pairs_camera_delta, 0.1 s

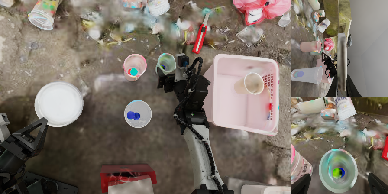R 96 -111 784, -28 -76 59, 96 -19 20, 93. L -272 68 553, 56 -80 22, 15 -16 -98, 14. Camera 856, 17 -15 -98

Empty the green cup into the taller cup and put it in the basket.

R: position x=+0 y=-4 z=+1 rotation rx=+0.3 ry=+0.2 rz=+0.8 grip=+1 | L: rotation rx=+0.1 ry=+0.0 rz=+0.0 grip=-1
